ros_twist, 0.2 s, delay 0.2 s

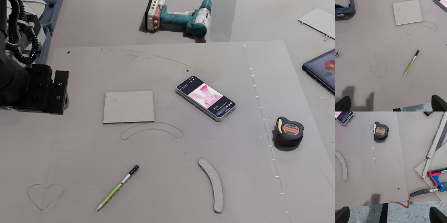R 273 -275 302, 44 0 -90, -1 -100 -1, 94. L 278 270 310, 46 -3 -89, -1 -100 2, 94. Camera -146 12 792, 66 6 -75, 9 -100 0

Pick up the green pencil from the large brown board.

right_twist: {linear: {x: 0.017, y: 0.088, z: -0.058}, angular: {x: 0.05, y: 0.14, z: -0.12}}
right_gripper: {position: 0.036}
left_twist: {linear: {x: 0.000, y: 0.000, z: 0.000}, angular: {x: 0.00, y: 0.00, z: 0.00}}
left_gripper: {position: 0.094}
